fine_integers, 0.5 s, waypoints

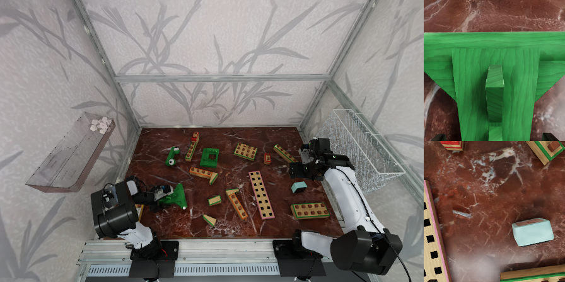R 268 -338 190, 36 -4 -93, -10 -100 0, 84. L 221 286 19, 22 -66 -72, -95 -30 -2, 66. Camera -116 56 886, 64 0 -77, -1 -100 -1
26792,-33776,19005,30681,-1488,5665,8354,22093,28574,1899,20708,-15308,8479,6635

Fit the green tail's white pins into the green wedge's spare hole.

26791,-33777,18998,30686,-1489,5644,8314,22142,28338,1753,20547,-15195,8551,6744
